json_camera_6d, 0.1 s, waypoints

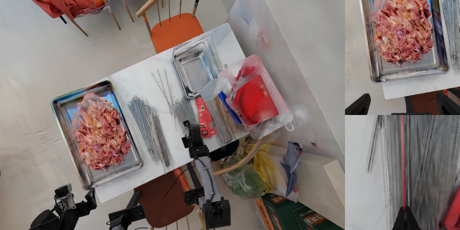R 96 119 983, -14 -22 97, 94 -35 5, 2. L -383 332 699, -11 -38 92, 96 -26 1, 92. Camera 1031, 0 -5 -100
{"right": {"position": [0.096, 0.119, 0.983], "rotation": [-0.327, -0.911, -0.250, 0.935, -0.351, 0.053], "gripper": 0.002}, "left": {"position": [-0.383, 0.332, 0.699], "rotation": [-0.237, -0.886, -0.398, 0.965, -0.262, 0.010], "gripper": 0.092}}

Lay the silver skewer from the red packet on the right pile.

{"right": {"position": [0.099, 0.121, 1.001], "rotation": [-0.341, -0.910, -0.235, 0.933, -0.357, 0.029], "gripper": 0.000}, "left": {"position": [-0.383, 0.333, 0.699], "rotation": [-0.237, -0.886, -0.398, 0.965, -0.262, 0.009], "gripper": 0.092}}
